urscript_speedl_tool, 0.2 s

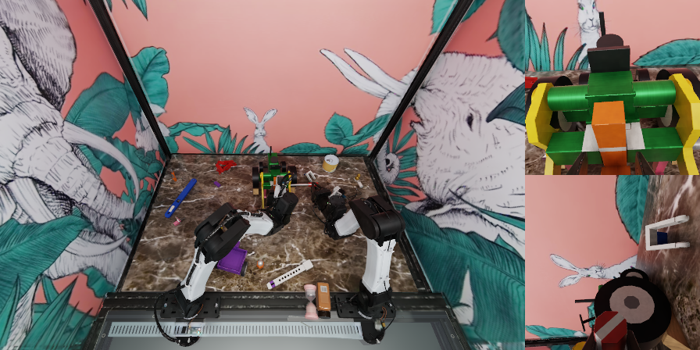R 251 790 587, -26 9 96, 0 100 -9, 18. L 75 764 554, -6 25 97, 100 7 4, 33. Camera 880, 1 77 63, 100 -2 0

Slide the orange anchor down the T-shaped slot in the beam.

speedl(in_tool([0.000, 0.000, -0.002, 0.00, 0.01, 0.00]), a=5) # right
rq_move(255) # right
speedl(in_tool([0.004, 0.007, -0.058, -0.02, 0.00, 0.00]), a=5) # left
rq_move(165) # left
